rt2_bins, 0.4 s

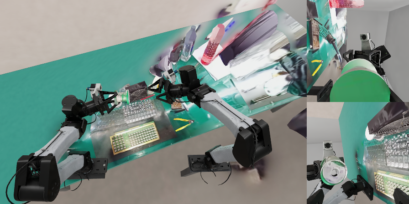R 291 -30 234, 17 88 -43, 0 -44 -90, 92. L 262 146 241, 39 -92 -1, 1 -1 100, 66. Camera -110 -3 895, 47 -3 -88, -3 -100 2

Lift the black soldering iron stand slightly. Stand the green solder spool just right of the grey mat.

0 117 158 136 181 132 150 4 128 128 128 128 128 128 189
